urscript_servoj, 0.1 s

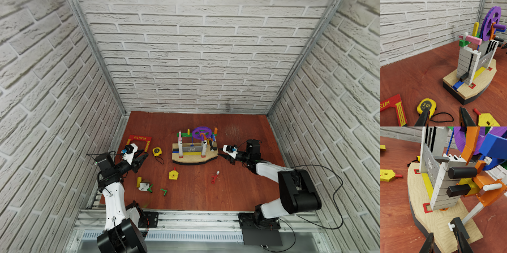R joints 7 87 33 21 -55 -47, 326 -129 129, 38 87 -32, 91 -29 30, 26. L joints 32 52 29 -12 68 33, 267 286 209, 75 -63 -22, -64 -77 1, 34. Camera -107 56 915, 62 -1 -79, 1 -100 2
servoj([0.1163, 1.5185, 0.5823, 0.3584, -0.9605, -0.8195]) # right
rq_move(182) # right
servoj([0.5641, 0.9000, 0.4985, -0.2096, 1.1919, 0.5752]) # left
rq_move(162) # left

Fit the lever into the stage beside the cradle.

servoj([0.1400, 1.4934, 0.6486, 0.0661, -0.8999, -0.6058]) # right
rq_move(183) # right
rq_move(164) # left
